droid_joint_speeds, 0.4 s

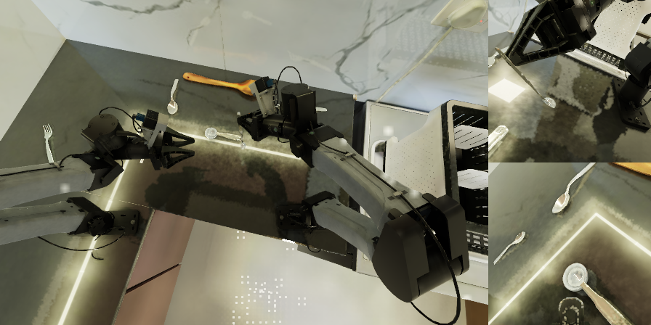R joints 21 64 31 -2 -34 14, 262 -110 140, 43 76 -49, 56 -65 -51, 13. L joints -33 76 16 48 53 -9, 178 30 154, 5 -99 -12, -95 -8 31, 42. Camera -40 -99 676, 31 -2 -95, -3 -100 1

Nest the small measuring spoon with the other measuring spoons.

[0.20, -0.04, -0.17, 0.55, -0.15, 0.11, 0.90, 0.19, -0.28, -0.42, 0.73, 0.17, -0.54, 0.54]
